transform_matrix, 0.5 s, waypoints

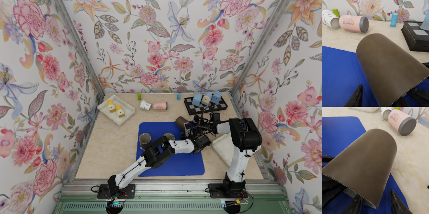R 407 -155 24, 36 83 -43, 93 -36 9, 40. L 366 -100 32, 91 27 -31, 29 -96 2, 39. Camera -130 53 883, 64 1 -77, 0 -100 -1
right matrix: 0.076 0.930 0.360 0.407 0.433 -0.356 0.828 -0.155 0.898 0.093 -0.429 0.024; gripper: 0.040
left matrix: 0.288 0.288 0.913 0.366 0.110 -0.957 0.267 -0.100 0.951 0.023 -0.307 0.032; gripper: 0.039

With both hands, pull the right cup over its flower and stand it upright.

right matrix: 0.038 0.929 0.367 0.411 0.433 -0.346 0.832 -0.152 0.901 0.127 -0.415 0.037; gripper: 0.039
left matrix: 0.285 0.288 0.914 0.365 0.122 -0.957 0.263 -0.102 0.951 0.037 -0.308 0.033
